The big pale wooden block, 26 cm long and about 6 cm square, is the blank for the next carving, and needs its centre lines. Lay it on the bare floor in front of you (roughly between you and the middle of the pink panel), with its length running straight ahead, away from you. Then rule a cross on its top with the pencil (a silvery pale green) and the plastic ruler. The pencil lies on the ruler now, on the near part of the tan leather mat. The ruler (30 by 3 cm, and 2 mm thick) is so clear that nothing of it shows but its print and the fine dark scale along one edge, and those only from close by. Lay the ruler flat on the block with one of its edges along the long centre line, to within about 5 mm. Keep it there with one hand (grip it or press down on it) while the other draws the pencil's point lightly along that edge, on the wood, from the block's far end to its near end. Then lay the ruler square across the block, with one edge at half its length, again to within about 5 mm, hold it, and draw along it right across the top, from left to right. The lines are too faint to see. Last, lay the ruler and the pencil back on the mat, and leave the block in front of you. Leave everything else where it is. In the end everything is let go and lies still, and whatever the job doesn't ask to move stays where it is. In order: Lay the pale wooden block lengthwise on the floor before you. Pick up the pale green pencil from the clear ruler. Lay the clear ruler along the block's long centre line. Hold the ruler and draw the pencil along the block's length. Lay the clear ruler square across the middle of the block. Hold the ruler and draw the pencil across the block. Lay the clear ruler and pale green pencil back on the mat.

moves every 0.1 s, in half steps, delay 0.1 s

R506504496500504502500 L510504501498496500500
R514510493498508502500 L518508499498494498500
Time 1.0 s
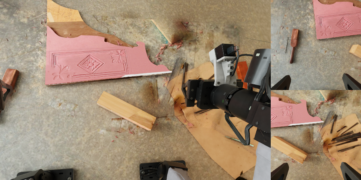C572 R559599282497587550600501505092 L422603276497589546600500506092

R535522484496522506495 L544518499494484496500
R551530477496534508495 L566528498490476493500
R574540466495550514491 L596538496489462489500
R587544459495560516494 L609542494487446489500
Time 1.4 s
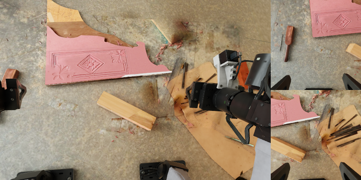C572 R565605280500590544600503493087 L431606276498591541600499508092

R597550458495566518490 L617550493485436487500
R595554457497568518493 L618554495483426487500
R595556459497568518490 L617566493477422489500
R594556461497570518493 L617566491475420488500
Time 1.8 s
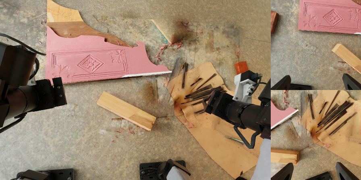C572 R582616271508593535590508457074 L454613277497594533596493527092

R598554464497570518490 L617560489477422491500
R600564466493570520493 L619548489481422489500
R604570464491572519490 L621542489483424489500
R604572462491572519493 L623544485479426489500
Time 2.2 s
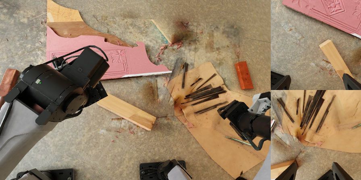C572 R598626264511596527567512427061 L477625277495598520583493555092

R607570458489574517490 L625548481477428489500
R607570456489574517493 L628550475473432488500
R607570454485576517490 L610552472473440488500
R611564452485576513494 L594550471475446490500
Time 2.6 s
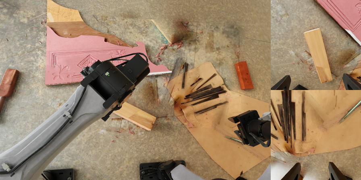C572 R614639257507598516534513407049 L499634279497599511563493578092

R617556455485576511490 L562550474478458495500
R617554453485576509493 L547548479482468497500
R603554456485570509491 L527542482488478497500
R587556459485562509494 L515538487492486498500
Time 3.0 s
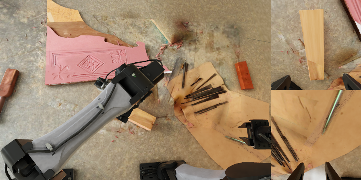C572 R632650250503600507496507400036 L510642277499600503547497588092

R562552468488548507500 L505532484492492500500
R544550475490536505500 L501526484492496502500
R525542481492524504500 L501514484492498502500
R515536487494516502500 L499510482492498504500
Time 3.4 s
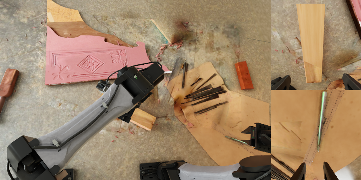C572 R642660246499600503474502403032 L511646277501600503543497590092

R511526491494510500500 L497510480492498504500
R503524488494506502500 L495510480492498504500
R495522486494506506500 L495510480492498504500
R491520485494504508500 L495510480492498506500
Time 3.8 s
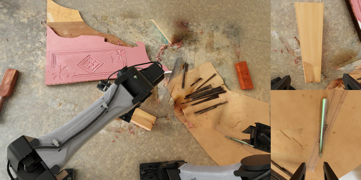C572 R644662247502600503471504404032 L511646278501600504543496590092

R491518485494504508500 L495508480492500506500
R489518485494504508500 L495508480492500506500
R489518483494504508500 L495508480492500504500
R489516483494504508500 L495508480492500504500
